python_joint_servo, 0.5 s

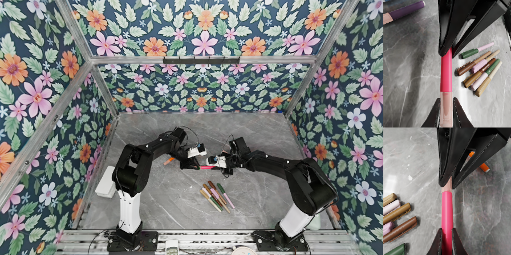R joints 26 99 53 -10 -34 -59, 310 -47 76, 15 70 -70, 97 2 22, 14. L joints -23 115 77 -42 48 54, 312 33 77, -20 -71 -67, -96 -1 29, 14. Camera -113 57 903, 64 1 -77, 0 -100 -1
right.servo_j([0.457, 1.731, 0.922, -0.179, -0.601, -1.037])
right.gripper.move(0.014)
left.servo_j([-0.407, 2.006, 1.340, -0.727, 0.830, 0.947])
left.gripper.move(0.014)

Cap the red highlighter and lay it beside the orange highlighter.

right.servo_j([0.438, 1.744, 0.924, -0.196, -0.554, -1.026])
right.gripper.move(0.042)
left.servo_j([-0.389, 2.010, 1.343, -0.751, 0.776, 0.943])
left.gripper.move(0.000)
